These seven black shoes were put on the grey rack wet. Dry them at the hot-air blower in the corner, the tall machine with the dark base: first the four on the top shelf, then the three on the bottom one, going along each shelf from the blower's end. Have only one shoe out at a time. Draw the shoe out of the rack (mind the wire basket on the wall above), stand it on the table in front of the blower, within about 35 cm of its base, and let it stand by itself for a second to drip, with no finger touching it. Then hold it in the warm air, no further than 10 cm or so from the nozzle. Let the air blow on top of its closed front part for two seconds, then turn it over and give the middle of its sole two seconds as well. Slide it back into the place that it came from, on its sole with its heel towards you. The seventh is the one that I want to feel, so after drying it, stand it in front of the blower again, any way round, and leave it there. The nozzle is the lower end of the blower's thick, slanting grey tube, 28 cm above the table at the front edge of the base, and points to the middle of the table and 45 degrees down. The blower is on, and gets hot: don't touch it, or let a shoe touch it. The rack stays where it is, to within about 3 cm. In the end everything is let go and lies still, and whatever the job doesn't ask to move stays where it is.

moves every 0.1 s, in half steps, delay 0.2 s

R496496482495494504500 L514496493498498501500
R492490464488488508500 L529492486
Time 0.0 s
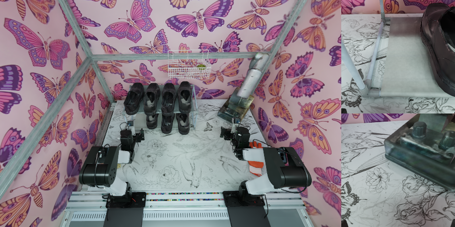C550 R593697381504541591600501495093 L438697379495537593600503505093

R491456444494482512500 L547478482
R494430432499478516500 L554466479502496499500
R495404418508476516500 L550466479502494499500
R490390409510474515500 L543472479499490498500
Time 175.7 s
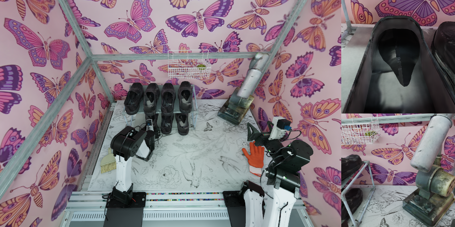C550 R596631344488504599599503512092 L463704390492524597600499508075

L491420458515480490490
L491420458514480491490
L490426456513480494490
L489430454509480496490
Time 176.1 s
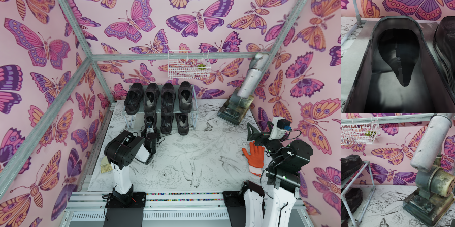C550 R596631344488504599599503512092 L464702382487529595599501513075

L488436451506480499490
L486440447504480503490
L483440442502480508490
L481444436499480512490
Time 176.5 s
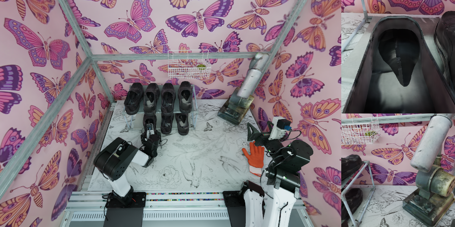C550 R596631344488504599599503512092 L465698374483533593599504517075

L476444432494482516490
L472444427492484520490
L471442421490488525490
L473436420490490529490
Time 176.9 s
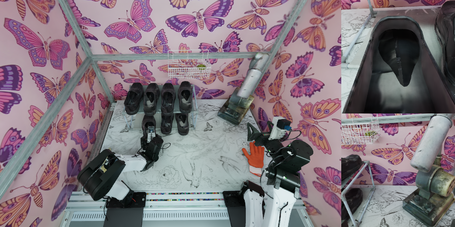C550 R596631344488504599599503512092 L465694364480539590598513516075

L477426423490496531490
L477422423489502534490
L473424420486508535490
L470426419482512537490
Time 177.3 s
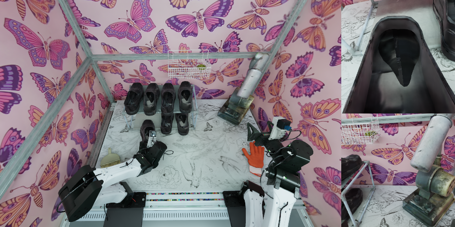C550 R596631344488504599599503512092 L466689351479548585596527508075

L483428417476522534490
L498428417472530529490
L539426424475538508490
L571426431476542487490
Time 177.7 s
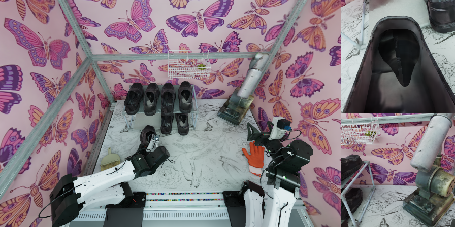C550 R596631344488504599599503512092 L468681339484558580591541489075

L605428455486538465490
L630428476493534448490
L648436499502530439490
L665434512508528432490
